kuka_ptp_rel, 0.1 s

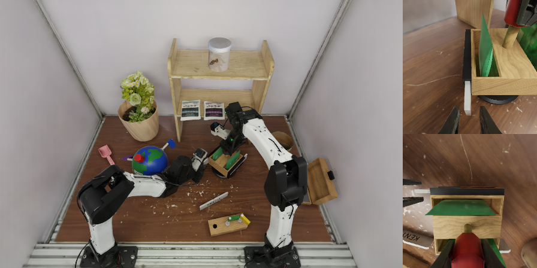R joints 18 111 104 -70 -7 -29, 390 -157 152, 15 18 -97, 74 -68 -1, 30. L joints -46 108 51 30 -3 0, 358 -49 79, 65 -60 -46, -69 -73 -2, 26. Camera -125 -42 883, 64 0 -77, 0 -100 0

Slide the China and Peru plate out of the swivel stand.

R: GRIP(14.2)
L: PTP_REL {A1 0.00, A2 0.69, A3 0.66, A4 -0.14, A5 -0.10, A6 0.12}
L: GRIP(25.7)
